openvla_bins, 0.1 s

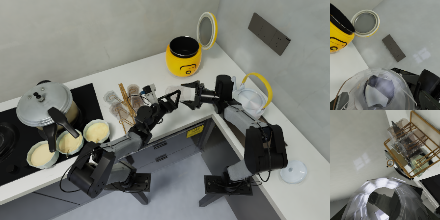R 80 -76 837, -94 -16 31, -3 93 36, 74. L 37 -69 806, 62 -72 32, 39 -7 -92, 92. Camera 900, -1 -54 -84

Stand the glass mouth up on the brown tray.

134 133 128 129 136 130 127 123 135 125 128 128 128 254
